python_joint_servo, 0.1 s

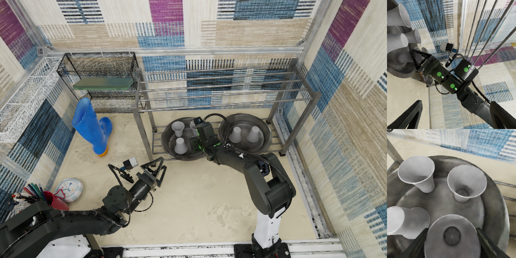R joints 28 105 66 0 6 5, 454 -87 109, 72 26 -64, 34 -94 0, 62. L joints -49 76 14 70 -11 -80, 262 53 218, 78 -61 12, -17 -3 98, 87. Camera -111 -64 885, 63 0 -78, -2 -100 -1
right.servo_j([0.480, 1.829, 1.153, -0.008, 0.107, 0.089])
right.gripper.move(0.062)
left.servo_j([-0.861, 1.326, 0.243, 1.218, -0.194, -1.401])
left.gripper.move(0.087)

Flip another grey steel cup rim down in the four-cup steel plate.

right.servo_j([0.480, 1.822, 1.156, -0.015, 0.107, 0.090])
right.gripper.move(0.055)
left.gripper.move(0.086)
